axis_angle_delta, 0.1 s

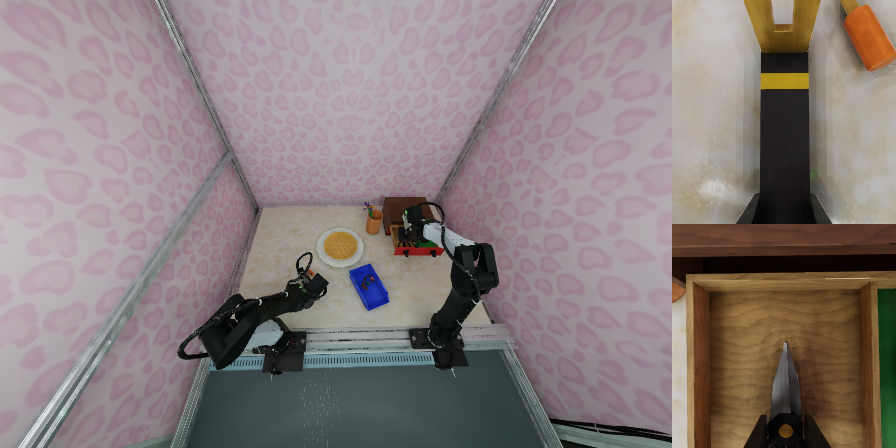R 433 -265 98, 45 -2 -89, -5 -100 0, 21. L 194 219 15, 48 15 -87, 29 -96 0, 24. Camera -134 87 887, 64 -1 -77, -2 -100 -1

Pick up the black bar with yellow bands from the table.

right gripper: 3.2
left position: -0.5 -0.1 2.0; rotation: 0.21 0.55 -0.81 4.1; gripper: 1.3
